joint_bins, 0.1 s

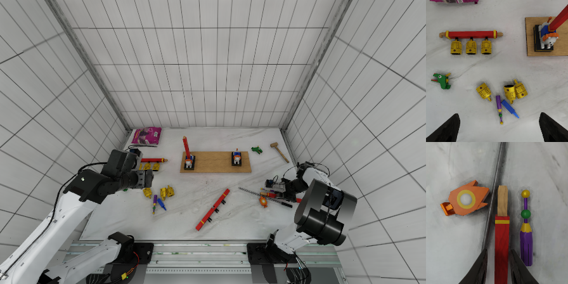R joints -32 95 56 -57 -19 -111, 237 -383 33, 7 33 -94, 98 -20 0, 26. L joints -20 59 64 -64 -10 -17, 245 244 215, 53 0 -85, 0 -100 -1, 92. Camera -47 -62 794, 64 1 -77, 0 -100 -1

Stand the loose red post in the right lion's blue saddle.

128 129 127 129 128 128 69 128 128 128 128 128 128 255
